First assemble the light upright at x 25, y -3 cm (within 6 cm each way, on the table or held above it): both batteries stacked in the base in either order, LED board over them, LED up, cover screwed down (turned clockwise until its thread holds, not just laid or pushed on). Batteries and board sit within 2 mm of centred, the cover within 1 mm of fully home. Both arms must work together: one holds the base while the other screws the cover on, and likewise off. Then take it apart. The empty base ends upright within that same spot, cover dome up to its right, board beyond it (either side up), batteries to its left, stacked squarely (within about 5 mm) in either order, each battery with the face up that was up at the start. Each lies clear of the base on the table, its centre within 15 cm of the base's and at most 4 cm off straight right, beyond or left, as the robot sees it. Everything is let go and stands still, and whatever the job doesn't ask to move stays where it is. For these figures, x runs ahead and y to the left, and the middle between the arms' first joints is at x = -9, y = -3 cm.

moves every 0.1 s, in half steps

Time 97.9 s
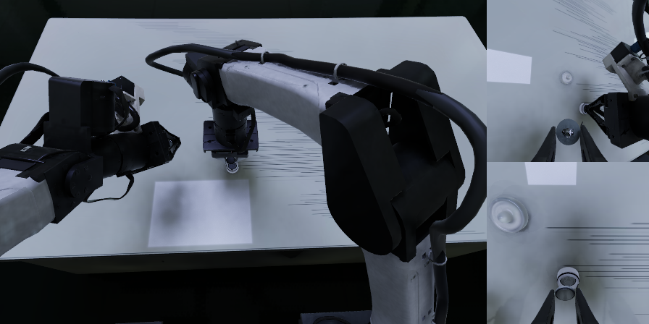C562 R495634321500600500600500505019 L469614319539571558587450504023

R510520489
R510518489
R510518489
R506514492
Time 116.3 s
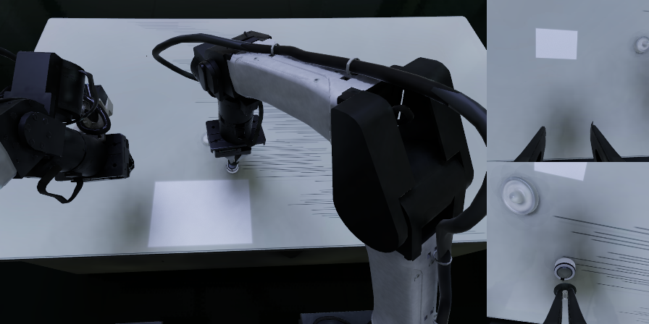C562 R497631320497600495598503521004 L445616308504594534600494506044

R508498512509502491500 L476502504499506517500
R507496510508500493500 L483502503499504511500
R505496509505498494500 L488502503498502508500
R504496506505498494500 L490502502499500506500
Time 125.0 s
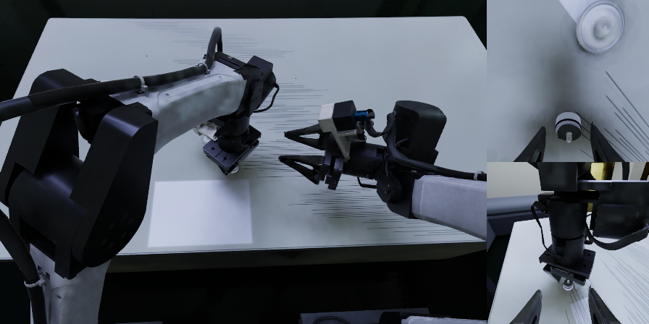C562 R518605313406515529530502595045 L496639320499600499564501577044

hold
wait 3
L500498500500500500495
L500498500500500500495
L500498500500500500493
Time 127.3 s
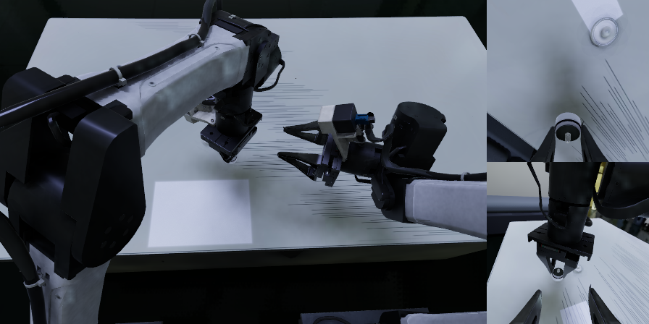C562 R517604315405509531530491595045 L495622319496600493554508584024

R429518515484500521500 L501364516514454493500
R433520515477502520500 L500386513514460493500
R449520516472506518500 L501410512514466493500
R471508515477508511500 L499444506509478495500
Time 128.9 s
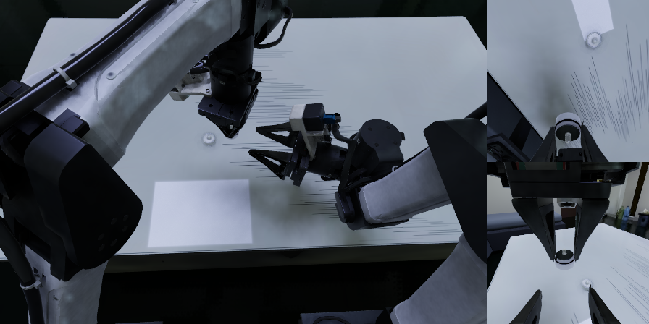C562 R506607317405501531531503595045 L496604321500600499534501594024

hold
hold
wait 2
R485496504
R472496507
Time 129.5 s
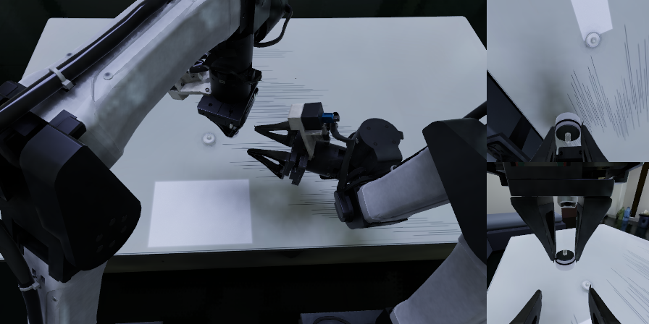C562 R504606317405501530530502595045 L496603321500600499534501594024

R464498512
R466504515
R472506518
R475508517
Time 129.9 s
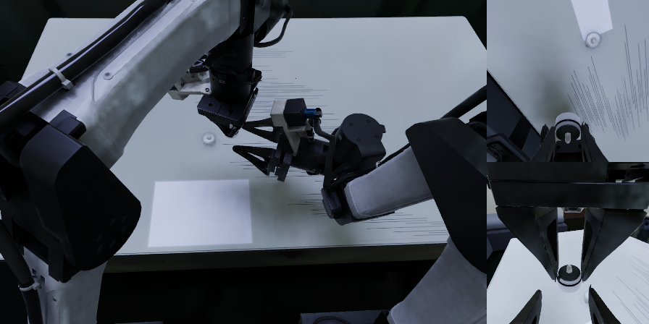C562 R498605318404500529529501596045 L496603321500600499534501594024

R480508515
R481508513
R489510510
R496508509
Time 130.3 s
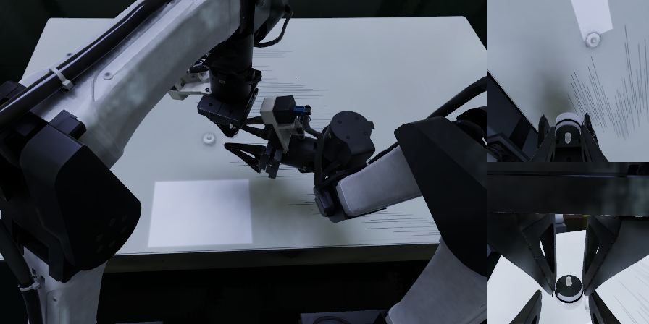C562 R495605319405500530530501595045 L496603321500600499534501594024

R501508507
R502508505
R502508505
R500508504
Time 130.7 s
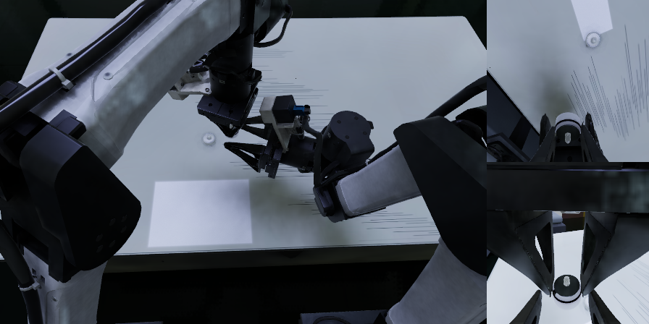C562 R495606320405500530530501595045 L496603321500600499534501594024

R501506503
R501504503
hold
hold
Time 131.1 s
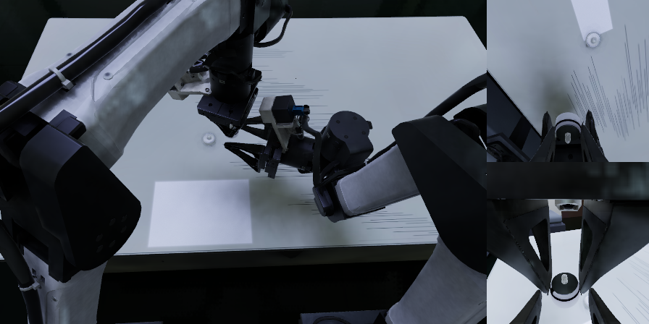C562 R495606320405501531531502595045 L496603321500600499534501594024

hold
hold
R500500500500500500460
R500500500500500500460
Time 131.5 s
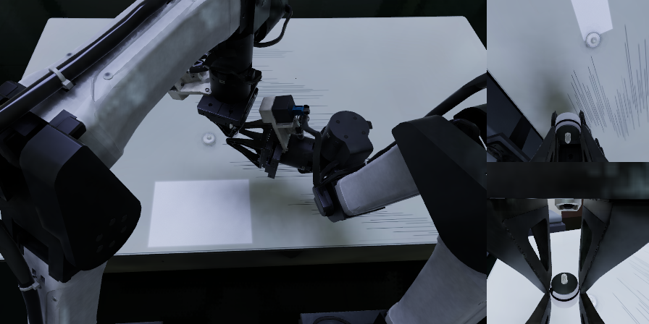C562 R495606320405501531531502595026 L496603320500600499534501594024

R500500500500500500475
R500500500500500500475
R500500500500500500475
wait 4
L500502500500500500527
L500502500500500500527
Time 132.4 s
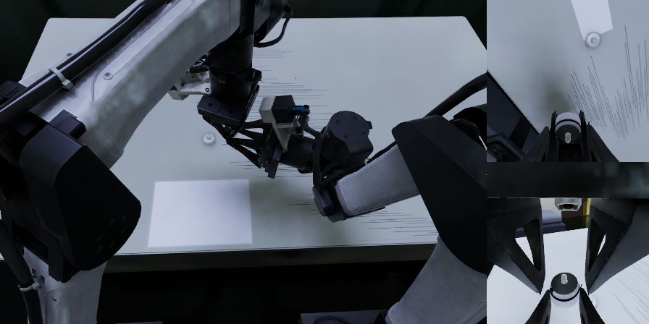C562 R495606320405501531531502595026 L496603320500600499534501594043

L500502500500500500514
hold
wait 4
L480496506503500499500
L458490514505500498500
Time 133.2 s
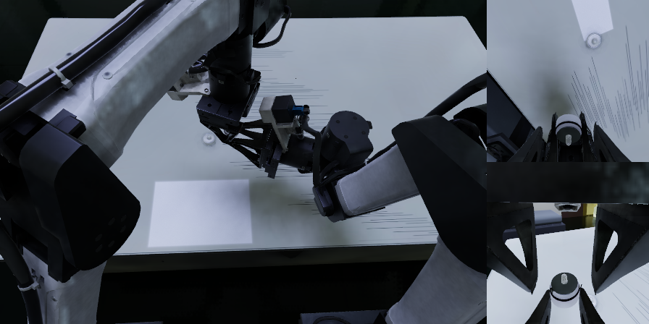C562 R495606320405501531531502595026 L495604321500600499534501594050

L441488523507524490500
L438484529508548482500
R500498500500512500490 L459494523515574476500
R499496502500524500490 L483506514522590473500
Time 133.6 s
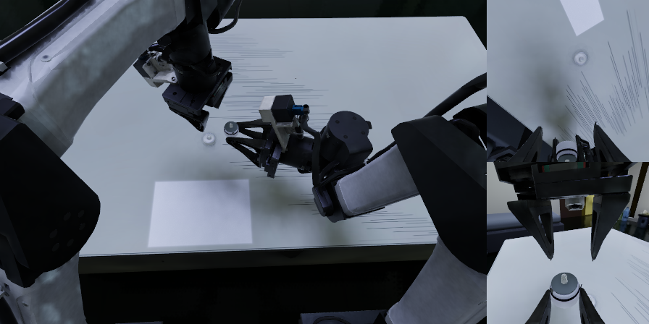C562 R495607321406501533533502594026 L485604327509599505550491586050

R500496500500542500490 L498512504525598474500
R504486502503556499490 L501512503531602477500
R509478509504564500490 L500512504539602478500
R517476517506570501490 L500512504542602480500
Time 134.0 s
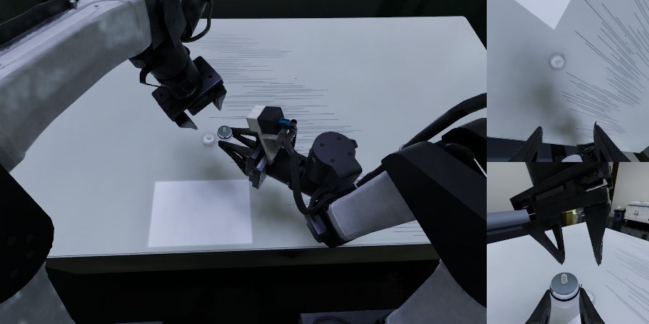C562 R492607319415503553553502584026 L484609330526595514580470553050

R524482520504564500490 L499510502549602485500
R526484519504558502490 L500510504554600488500
R528484515504542502490 L501510503561598493500
R525488507504526502490 L502510505563598496500
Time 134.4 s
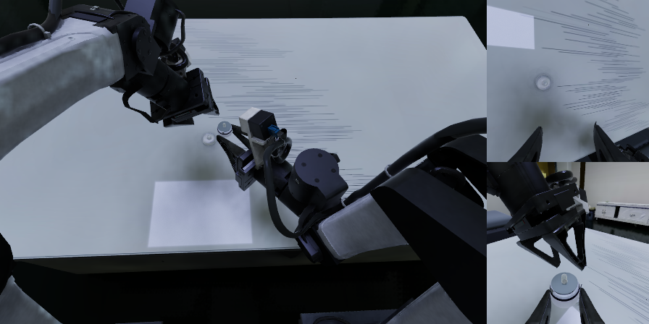C562 R493607322431504572572501569026 L483612334541587525590457502050

R522486504504514502490 L503510503568596501500
R515486496504508502490 L502510505573594503500
R510486492 L501514503577590509500
R509486491 L502516501581588511500
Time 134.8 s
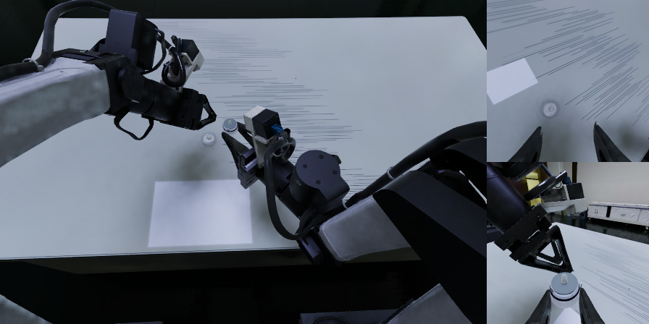C562 R495606323434503575576501566026 L482616337553576537580468450050

R503488493 L503542499577580516500
R501494494 L503566497572574516500
R498498495 L504574491547552513500
L506582483520534509500
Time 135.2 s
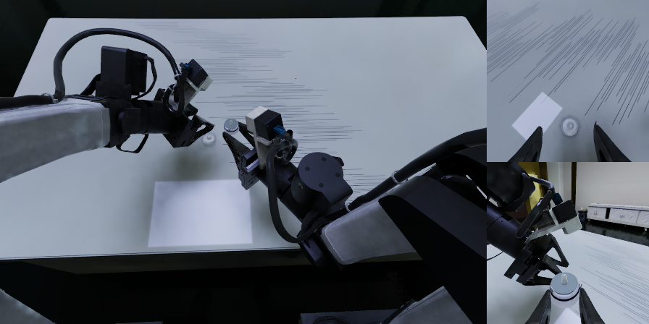C562 R495605322435502576576500565026 L481624339561565545562497421050

L507560481505520504500
L506532487502514501500
L506514492503510499500
L503512493501508498500
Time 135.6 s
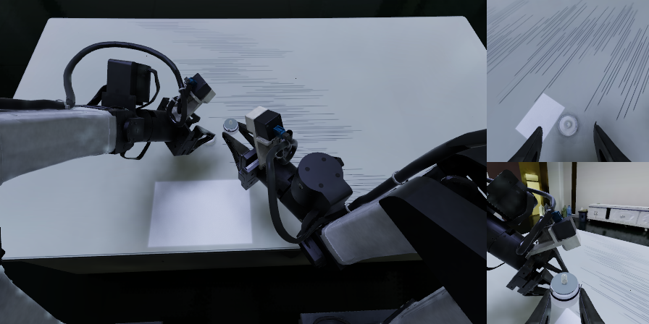C562 R495605322434502576576500566026 L482628338562565543558500418050

L503512493
L503514493
L503512493
L503510495
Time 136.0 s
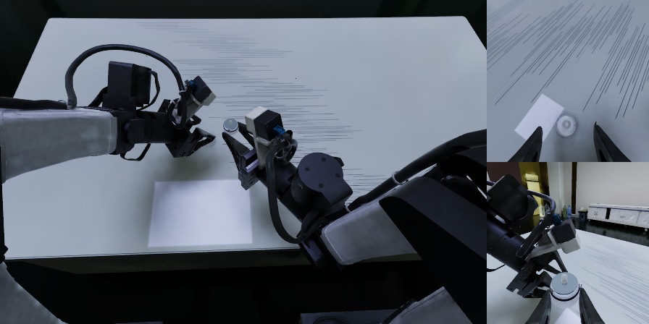C562 R495605322434502575576500566026 L482629338563565542556499417050

L501504498
hold
hold
hold
L504518506
